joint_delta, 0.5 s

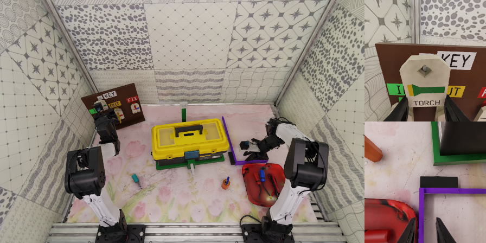R joints -11 111 77 -68 -31 -109, 321 -279 65, -6 54 -84, 100 8 -2, 28. L joints 10 106 54 52 -14 -1, 511 438 219, 91 41 0, 41 -91 3, 46. Camera -107 29 895, 62 2 -78, 0 -100 -2

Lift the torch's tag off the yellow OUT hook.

R500500500500500500499 L503513508481508509454
